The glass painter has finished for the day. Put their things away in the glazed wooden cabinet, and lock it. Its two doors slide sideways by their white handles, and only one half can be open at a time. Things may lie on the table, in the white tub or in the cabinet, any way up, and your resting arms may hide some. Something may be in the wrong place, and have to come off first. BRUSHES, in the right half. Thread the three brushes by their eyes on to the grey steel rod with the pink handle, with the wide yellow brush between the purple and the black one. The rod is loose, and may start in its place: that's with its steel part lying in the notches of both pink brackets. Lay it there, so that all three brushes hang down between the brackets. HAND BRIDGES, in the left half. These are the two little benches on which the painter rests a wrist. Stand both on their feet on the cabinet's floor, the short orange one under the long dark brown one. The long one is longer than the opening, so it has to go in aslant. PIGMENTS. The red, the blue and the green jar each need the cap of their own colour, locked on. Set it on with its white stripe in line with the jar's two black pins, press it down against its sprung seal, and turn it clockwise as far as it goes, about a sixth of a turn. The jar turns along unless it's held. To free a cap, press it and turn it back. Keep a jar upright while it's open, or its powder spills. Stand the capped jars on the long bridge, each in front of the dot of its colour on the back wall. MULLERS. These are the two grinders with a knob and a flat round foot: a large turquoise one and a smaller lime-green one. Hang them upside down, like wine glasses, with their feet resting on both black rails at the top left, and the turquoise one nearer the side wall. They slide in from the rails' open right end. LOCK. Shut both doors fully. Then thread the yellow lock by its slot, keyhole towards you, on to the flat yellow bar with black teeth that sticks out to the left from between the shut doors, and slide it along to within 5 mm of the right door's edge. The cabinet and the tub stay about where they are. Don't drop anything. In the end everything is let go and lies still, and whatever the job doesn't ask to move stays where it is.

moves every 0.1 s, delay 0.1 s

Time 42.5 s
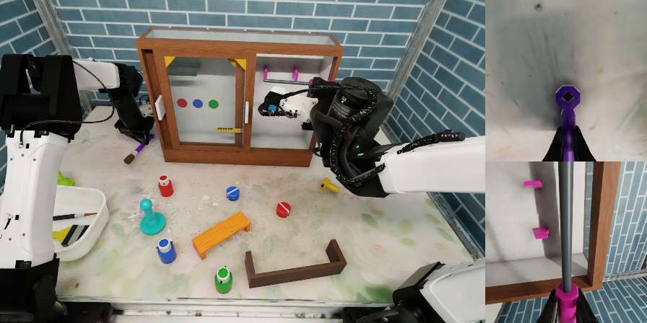C542 R540555378502491600504400491018 L424626411505598519596500474012

hold
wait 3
R500499500500497500490 L500496500
R499499500499495500490 L500492500
R499498499499490500490 L496486495
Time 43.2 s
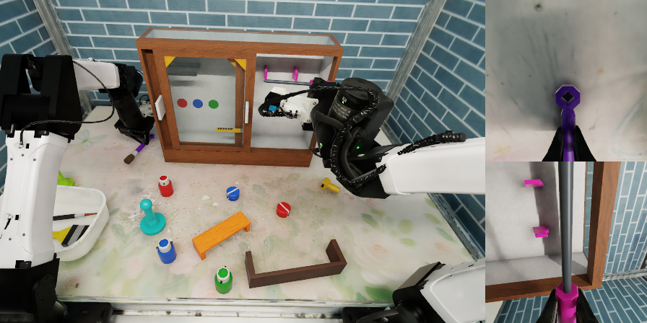C542 R540555378502491600504400491018 L424626411505598519596500474012

R497499499498485499490 L492479492
R496501499497479499490 L487471482
R491502498496475499490 L483463473
R488504498495478499490 L484463476
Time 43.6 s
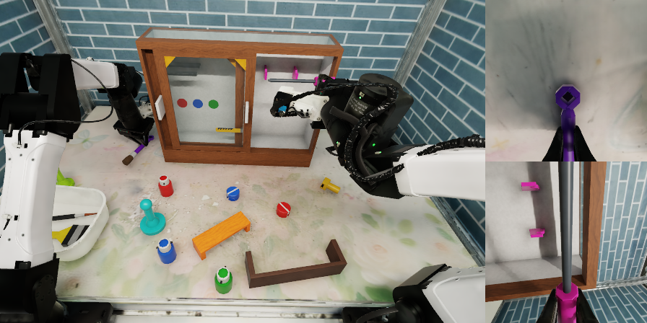C542 R543553377491491599504400491018 L424626407505599516596499473012

R485506497495477499490 L483459478505500500490
R485507497495477499490 L484463474506500499490
R489504497495477499490 L485466466504501499490
R489501495496477500490 L487463466505501499490
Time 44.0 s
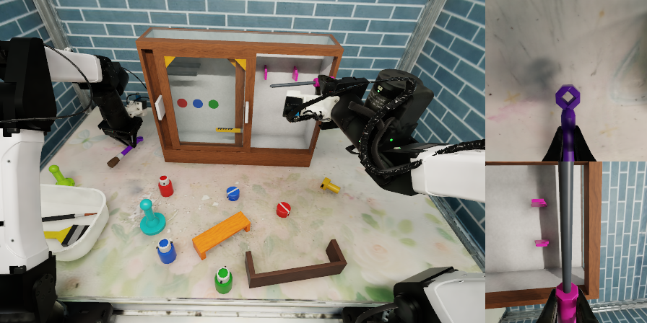C542 R542553377473495596503400495018 L419619397505599514596499473012

R488498494496477500490 L490461468507501499490
R487495494497476501490 L494462465507501499490
R488493496498481501490 L496470476506501499490
R489489496499482502490 L499471477507501498490
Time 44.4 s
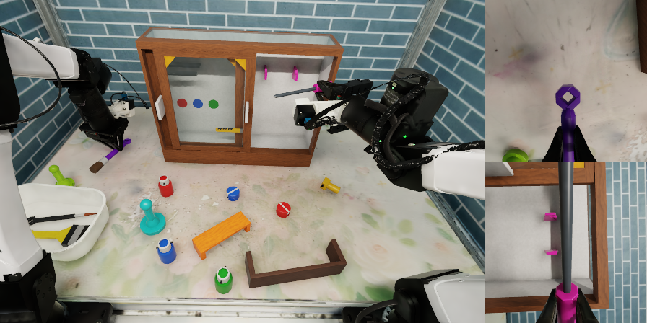C542 R541556376456499590502400500018 L416611385505599515596499473012

R489489497498483501490 L502472473508501497490
R492490499498483501490 L505472466507501497490
R493492499497485501490 L508465468512502495490
R493496500497487501490 L512464471515503493490
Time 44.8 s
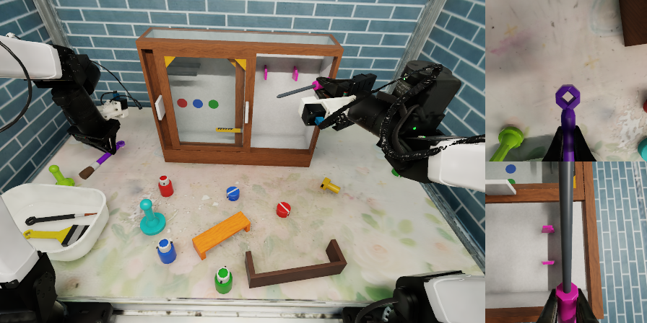C542 R540553374444499583502400500018 L417606375507598518596499471012

R494498500497489501490 L511472476513503493490
R495498501497492501490 L515473480516505491490
R497497502498495501490 L519473483520506489490
R498496503498497501490 L526472480523508486490
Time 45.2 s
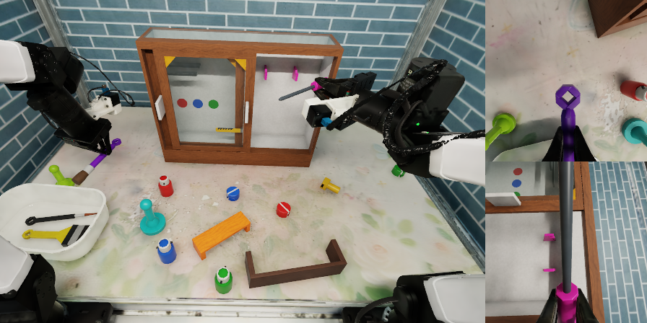C542 R539553374437500578501400501018 L421599366514595528595495468012

R499496504498498501490 L530467483527508485490
R500496505 L534466488529509484490
R500497504 L537467490529509484490
R500500502 L541466492528509484490
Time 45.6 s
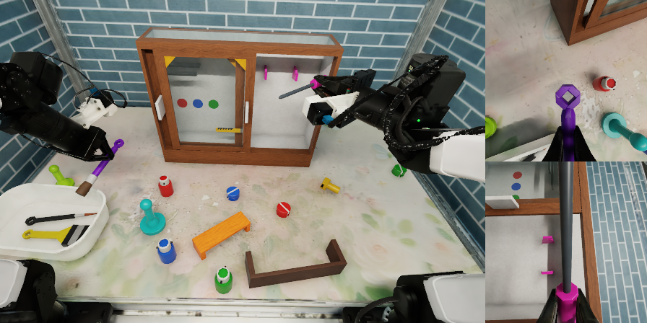C542 R538552374436500577502400502018 L428593357528585545591490461012

L544465494528509483490
L535470499522507486490
L535470500522506486490
L537469501523506486490
